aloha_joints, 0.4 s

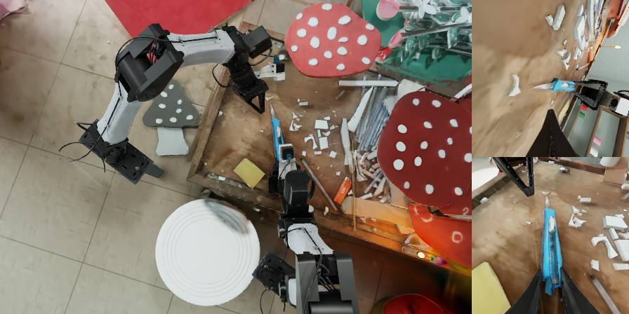R joints 39 93 19 34 -3 -3, 261 -89 15, 56 52 -65, 68 -73 0, 30. L joints -20 128 86 -46 50 -4, 343 48 37, -24 -73 -64, -18 -62 77, 0. Camera 72 -66 1010, 12 9 -99, 60 -80 0
[-0.347, 2.238, 1.506, -0.805, 0.876, -0.070, 0.00, 0.674, 1.632, 0.323, 0.594, -0.053, -0.051, 0.32]

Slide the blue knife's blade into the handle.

[-0.347, 2.238, 1.506, -0.805, 0.876, -0.070, 0.00, 0.515, 1.725, 0.470, 0.462, -0.391, -0.368, 0.20]
